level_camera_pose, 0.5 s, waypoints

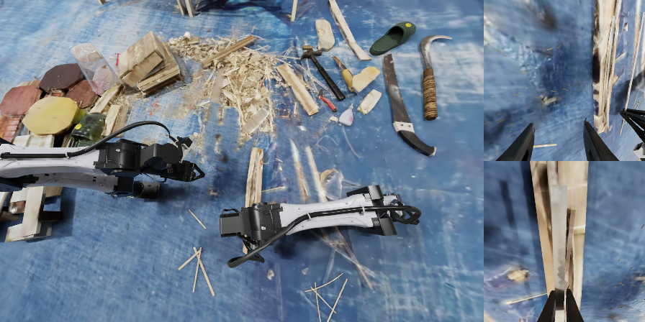R 16 636 5, -5 100 6, -99 -6 12, 9. L -189 595 155, 55 83 4, 82 -53 -21, 45. Camera 722, -4 94 33, 100 4 0
R504659251495600506401494512009 L453649289555583504582447479045

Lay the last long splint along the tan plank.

R503666253500600506400500510000
